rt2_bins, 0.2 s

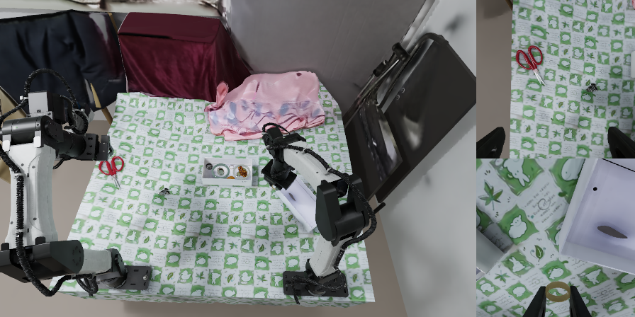R 303 -188 86, 0 1 -100, -60 -80 -1, 22. L 279 355 297, 45 -1 -89, 2 -100 2, 94. Camera -148 -49 932, 55 0 -83, 3 -100 3

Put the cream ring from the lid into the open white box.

0 141 148 126 128 127 126 225 128 128 128 128 128 128 0
